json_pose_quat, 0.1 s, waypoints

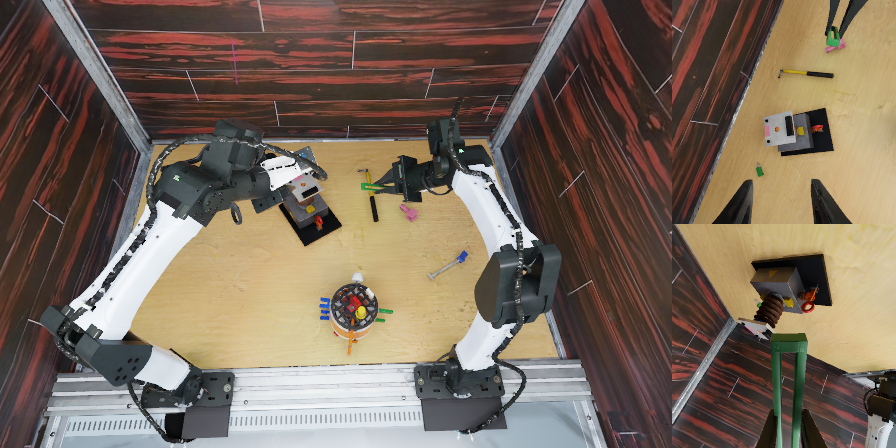R 396 -135 233, 23 73 -65, -91 -8 -42, 15. L 340 68 342, 57 -46 -69, -82 -36 -44, 41. Camera -108 -8 936, 50 -3 -86, -3 -100 1
{"right": {"position": [0.396, -0.135, 0.233], "rotation": [0.397, -0.721, 0.550, 0.141], "gripper": 0.015}, "left": {"position": [0.340, 0.068, 0.342], "rotation": [0.005, 0.724, -0.564, 0.397], "gripper": 0.041}}

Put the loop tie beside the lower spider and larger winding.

{"right": {"position": [0.390, -0.123, 0.289], "rotation": [0.478, -0.727, 0.473, 0.141], "gripper": 0.000}, "left": {"position": [0.340, 0.023, 0.369], "rotation": [0.009, 0.655, -0.608, 0.448], "gripper": 0.042}}
